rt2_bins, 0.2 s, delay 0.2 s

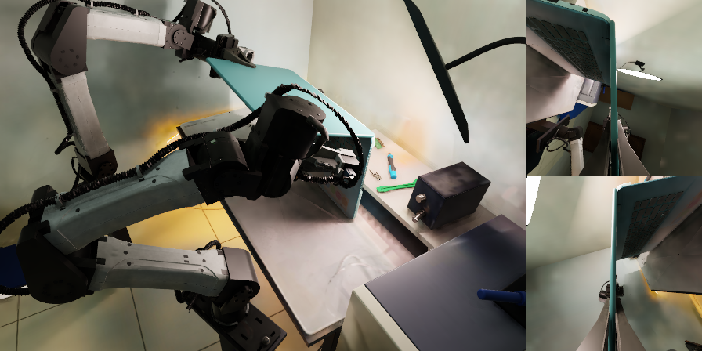R 218 -203 296, 88 42 -21, -28 12 -95, 6. L 377 60 281, 23 -96 -17, 29 -10 95, 6. Camera -214 -503 632, 57 51 -65, 66 -75 0

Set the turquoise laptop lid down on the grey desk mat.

0 128 128 127 128 128 128 255 128 128 127 128 128 128 255
